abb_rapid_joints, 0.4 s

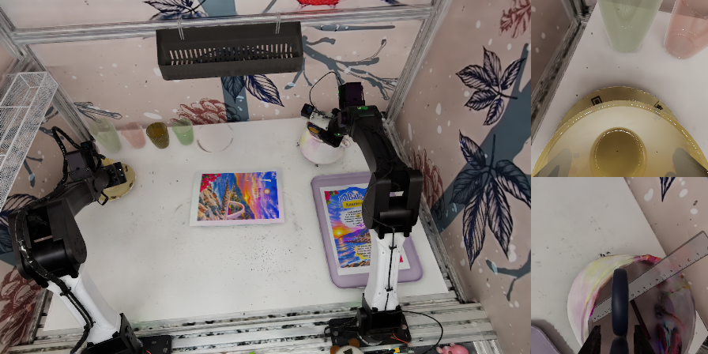R joints 0 126 116 -46 -14 -58, 563 -271 148, 55 24 -80, 77 -52 37, 25. L joints 15 116 76 -3 1 0, 521 439 65, 69 18 -70, 25 -97 1, 80. Camera -93 -41 903, 55 -4 -83, -8 -100 -1
T_ROB_R: MoveAbsJ [0.0,125.5,116.2,-45.5,-14.2,-58.4], vmax, fine, tool0;
T_ROB_R: g_MoveTo 24.7;
T_ROB_L: MoveAbsJ [15.0,116.4,75.6,-2.9,1.0,-0.4], vmax, fine, tool0;
T_ROB_L: g_MoveTo 80.4;

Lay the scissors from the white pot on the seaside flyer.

T_ROB_R: MoveAbsJ [0.7,125.7,117.2,-45.0,-13.3,-57.6], vmax, fine, tool0;
T_ROB_R: g_MoveTo 0.0;
T_ROB_L: MoveAbsJ [14.9,116.6,76.0,-3.1,0.9,-0.5], vmax, fine, tool0;
T_ROB_L: g_MoveTo 91.4;
